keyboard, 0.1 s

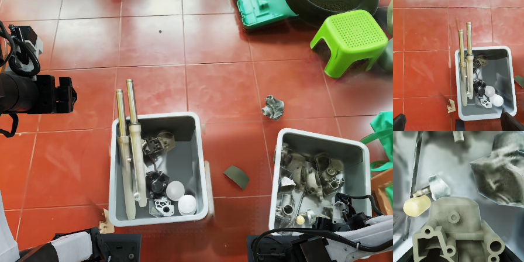R 420 970 113, 2 97 23, 98 2 -21, 72. L -290 494 307, 1 87 49, 100 -2 1, 92. Camera 1056, 1 90 43, 100 -1 0

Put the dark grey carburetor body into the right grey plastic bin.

R> f2 x41
